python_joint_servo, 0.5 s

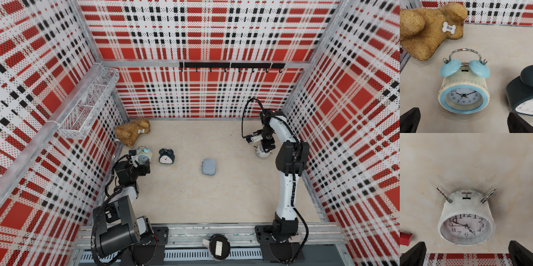R joints -1 134 125 -81 10 -92, 454 -340 86, -1 -17 -99, 100 1 -1, 92. L joints 23 73 19 27 21 10, 339 381 101, 91 0 -42, 0 -100 0, 91. Camera -123 76 888, 64 -2 -77, -2 -100 2
right.servo_j([-0.024, 2.343, 2.180, -1.413, 0.169, -1.599])
right.gripper.move(0.092)
left.servo_j([0.399, 1.270, 0.332, 0.476, 0.360, 0.171])
left.gripper.move(0.091)

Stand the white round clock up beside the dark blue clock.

right.servo_j([-0.041, 2.336, 2.069, -1.273, 0.169, -1.610])
left.servo_j([0.400, 1.270, 0.332, 0.476, 0.362, 0.173])
left.gripper.move(0.092)
